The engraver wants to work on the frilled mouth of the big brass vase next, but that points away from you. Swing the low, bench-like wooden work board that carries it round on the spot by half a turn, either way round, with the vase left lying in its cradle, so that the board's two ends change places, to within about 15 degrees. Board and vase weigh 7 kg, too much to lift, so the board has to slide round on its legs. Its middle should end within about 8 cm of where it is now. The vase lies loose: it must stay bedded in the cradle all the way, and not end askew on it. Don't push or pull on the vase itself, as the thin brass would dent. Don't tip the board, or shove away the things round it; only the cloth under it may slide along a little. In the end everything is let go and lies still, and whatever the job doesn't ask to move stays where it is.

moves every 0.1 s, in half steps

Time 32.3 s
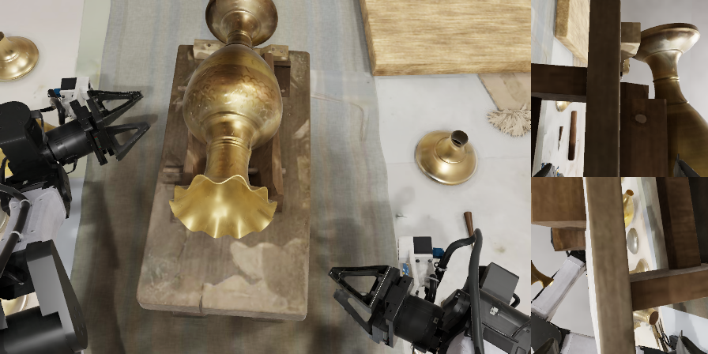C563 R528676302417526550520596483069 L457677374586502550498400507070

R506496501 L495514516
R506496501 L495514516
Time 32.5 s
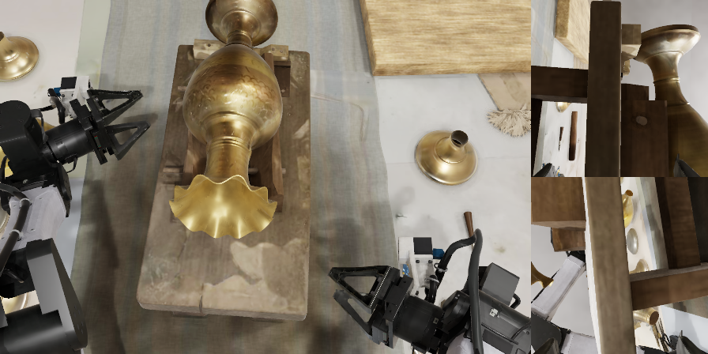C563 R528676302418526550520596483069 L457678375586502550498400507070

R506496501 L495512511
R503496502 L497506508
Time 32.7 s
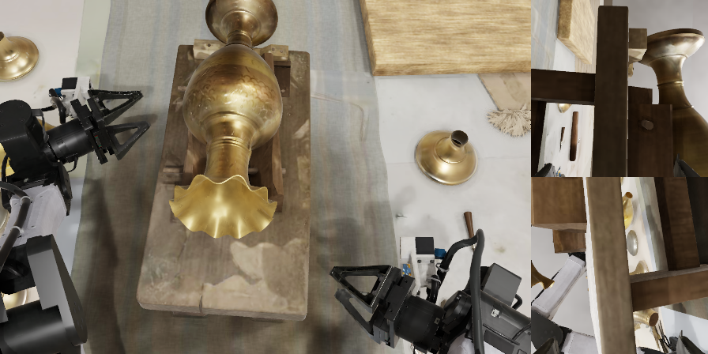C563 R528675302418526551521596483069 L457679376587502550498400507070

hold
hold
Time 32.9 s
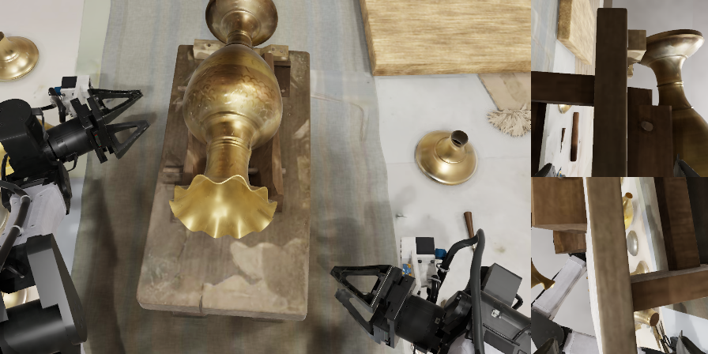C563 R528675302418527551520596482069 L457679376587502550499400507070

hold
hold
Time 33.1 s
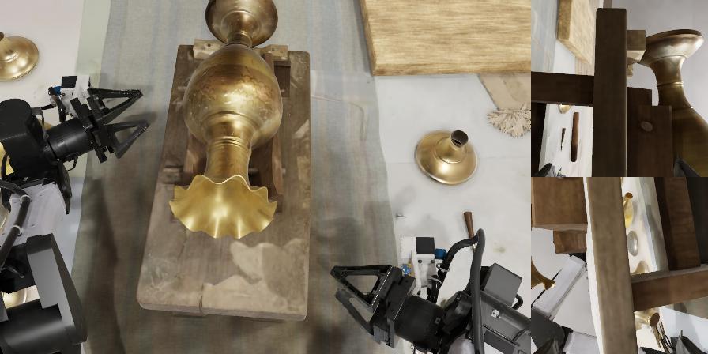C563 R528675302418527551520596482069 L457679376587502550499400507070

hold
hold
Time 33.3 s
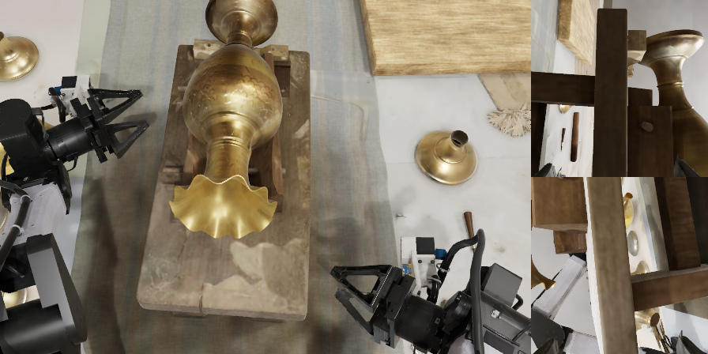C563 R528675302418527551520596482069 L457679376587502550499400507070

hold
hold
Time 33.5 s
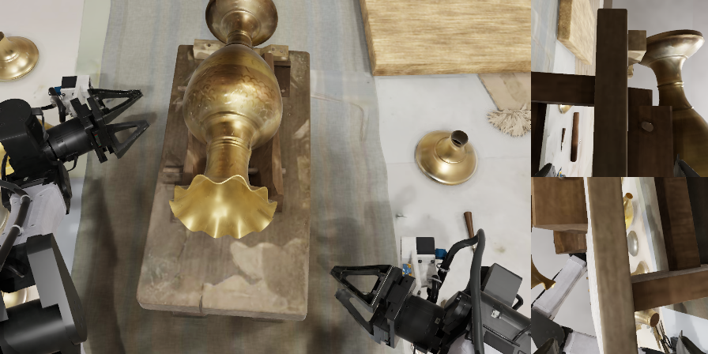C563 R528675302418527551520596482069 L457679376587502550499400507070

hold
hold
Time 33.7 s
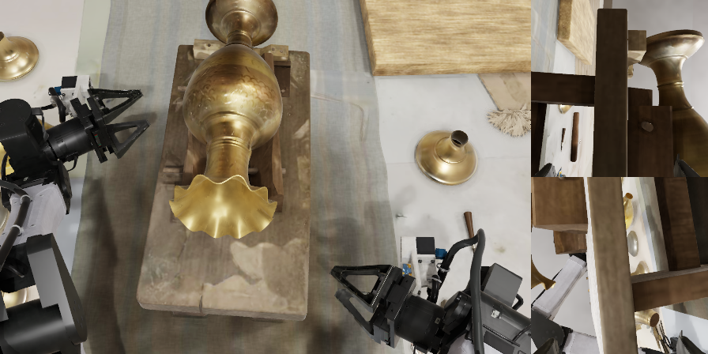C563 R528675302418527551520596483069 L457679376587502550499400507070

hold
hold
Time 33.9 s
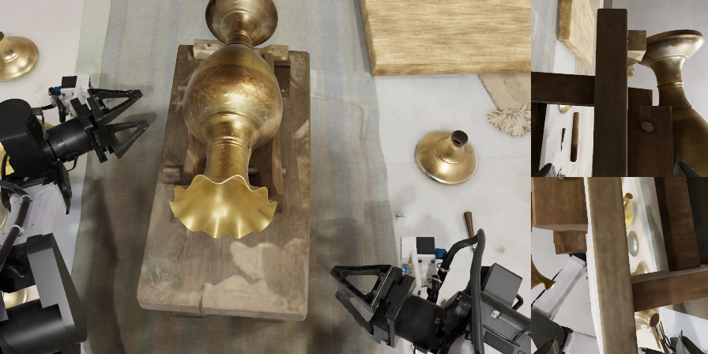C563 R528675303418527551520596483069 L457679376587502550499400507070

hold
hold
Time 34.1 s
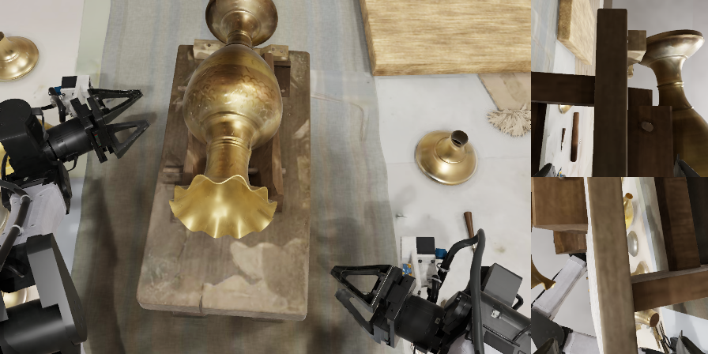C563 R528675303418527551520596483069 L457679376587502550499400507070

done
